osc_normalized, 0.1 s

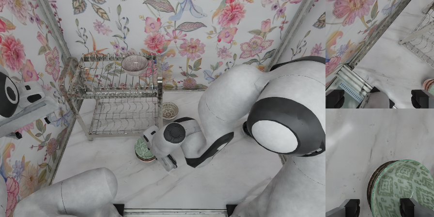R 248 95 112, 21 28 -94, 70 63 35, 46. L 201 470 386, 0 0 -100, 64 -77 0, 78. Camera -129 54 880, 64 0 -77, 0 -100 0

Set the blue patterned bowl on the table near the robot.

[0.046, -0.087, 0.024, -0.014, -0.005, -0.061, -0.99, 0.000, 0.000, 0.000, 0.000, 0.000, 0.000, -1.00]
